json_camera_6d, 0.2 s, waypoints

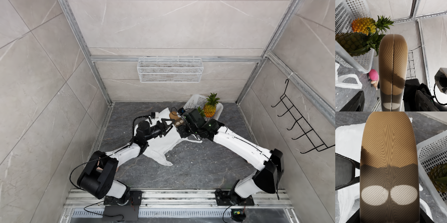R 85 98 793, -36 9 93, 85 -38 37, 59. L 25 73 798, 86 -34 39, 16 -55 -82, 63. Camera 897, 1 -65 -76
{"right": {"position": [0.085, 0.098, 0.793], "rotation": [-0.387, -0.920, -0.064, 0.847, -0.382, 0.370], "gripper": 0.059}, "left": {"position": [0.025, 0.073, 0.798], "rotation": [-0.492, -0.764, 0.418, 0.155, -0.549, -0.821], "gripper": 0.063}}

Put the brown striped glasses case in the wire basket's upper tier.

{"right": {"position": [0.085, 0.098, 0.793], "rotation": [-0.387, -0.920, -0.064, 0.847, -0.382, 0.370], "gripper": 0.018}, "left": {"position": [0.035, 0.058, 0.804], "rotation": [-0.523, -0.759, 0.388, 0.151, -0.531, -0.834], "gripper": 0.062}}
